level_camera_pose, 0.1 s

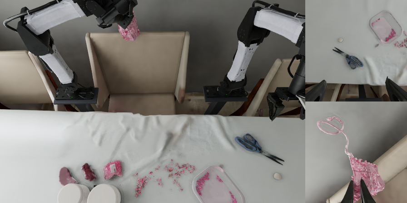R -109 489 679, 21 54 82, 77 42 -47, 9. L 435 530 230, 1 87 -50, -100 1 0, 92. Camera 842, 0 88 47, 100 0 0
R473622420521554582577542453009 L609633308501587450400501500092

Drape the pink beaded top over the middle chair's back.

R473623420520554582577543453000
